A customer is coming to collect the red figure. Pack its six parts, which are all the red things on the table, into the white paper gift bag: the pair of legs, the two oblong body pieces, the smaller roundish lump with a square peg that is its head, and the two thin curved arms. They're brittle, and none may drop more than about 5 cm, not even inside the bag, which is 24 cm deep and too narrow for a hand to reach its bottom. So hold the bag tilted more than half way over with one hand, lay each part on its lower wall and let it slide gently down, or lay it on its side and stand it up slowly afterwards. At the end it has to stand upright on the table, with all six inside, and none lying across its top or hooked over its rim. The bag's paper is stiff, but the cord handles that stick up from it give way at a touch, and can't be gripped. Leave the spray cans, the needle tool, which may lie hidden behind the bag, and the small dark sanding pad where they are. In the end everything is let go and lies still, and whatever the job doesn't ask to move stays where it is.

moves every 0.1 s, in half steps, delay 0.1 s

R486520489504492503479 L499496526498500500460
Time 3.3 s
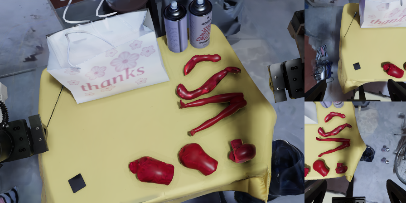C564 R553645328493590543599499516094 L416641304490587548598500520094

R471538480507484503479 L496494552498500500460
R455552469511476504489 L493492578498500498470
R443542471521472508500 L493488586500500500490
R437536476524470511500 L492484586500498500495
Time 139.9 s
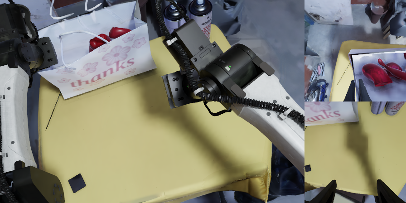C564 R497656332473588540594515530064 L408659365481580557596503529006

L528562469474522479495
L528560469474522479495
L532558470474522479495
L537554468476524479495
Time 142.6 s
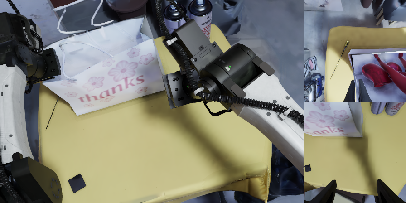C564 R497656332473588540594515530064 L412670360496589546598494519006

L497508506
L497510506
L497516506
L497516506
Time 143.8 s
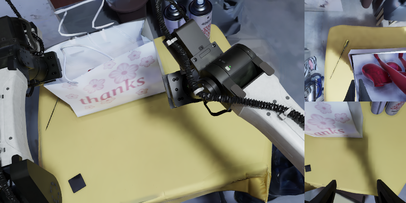C564 R497656332473588540594515530064 L412671360497588548598493519011

L494504499497500504524
L487512491494498509500
L486516489492498509500
L488518489492498509500
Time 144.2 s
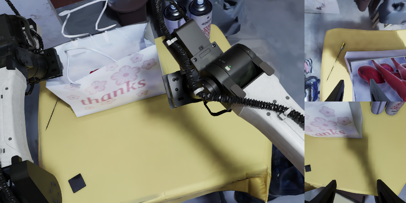C564 R497656332473588540594515530064 L413669361500586550598490518040

L489502482492498509500
L491488474493498507500
L495464460493500505500
L497440451495500505500
L483416442
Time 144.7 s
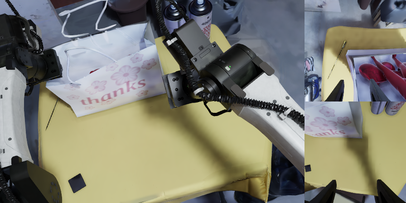C564 R497656332473588540594515530064 L413668359499588548598491519040

L468404435
L444402430
L432412428493502503500
L456452443490504500500
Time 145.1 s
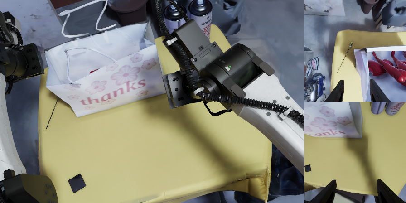C564 R497656332473588540594515530064 L405652354494585552597494522040

L489506463483508495500
L516556479476510489500
L522558490478510488500
L519546496483510491500
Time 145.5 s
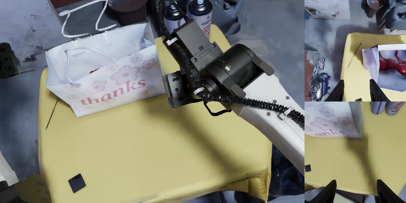C564 R497656332473588540594515530064 L399643348490584553597497523040

L519540498485508491500
L515536499487506491500
L511526498491504494500
L507512497
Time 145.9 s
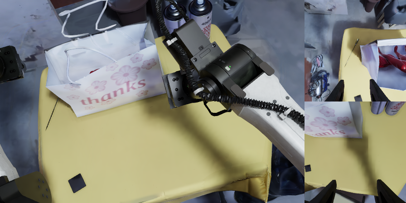C564 R497656332473588540594515530064 L401648348495587548598494521040

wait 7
L500496500
L500496500
L500496500
L498496500
L498496500
L498496500
L498496500
L498496500
hold
L498496500
hold
hold
hold
L498496500
hold
hold
hold
hold
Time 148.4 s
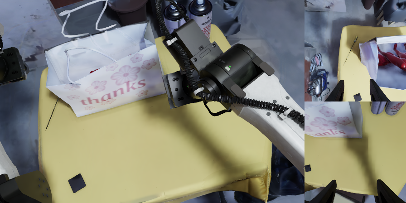C564 R497656332473588540594515530064 L402649348496588547598494520040

hold
hold
hold
hold
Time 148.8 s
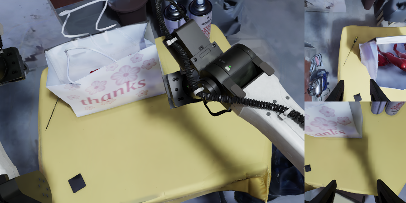C564 R497656332473588540594515530064 L402649348496588547598494520040

done
